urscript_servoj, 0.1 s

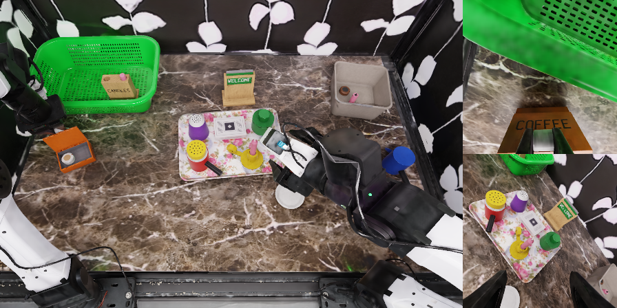R joints 39 55 42 -21 7 -29, 262 -114 220, 71 44 -55, 69 -56 45, 65. L joints 17 114 91 -58 -1 -7, 395 446 86, 13 7 -99, 45 -89 0, 19. Camera -3 -2 719, 45 -1 -89, 0 -100 1
servoj([0.6890, 0.9586, 0.7366, -0.3642, 0.1172, -0.5036]) # right
rq_move(76) # right
servoj([0.2888, 1.9913, 1.5964, -1.0059, -0.0227, -0.1157]) # left
rq_move(202) # left

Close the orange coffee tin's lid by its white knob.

rq_move(74) # right
servoj([0.2752, 1.8706, 1.4661, -0.9769, -0.0203, -0.1303]) # left
rq_move(236) # left
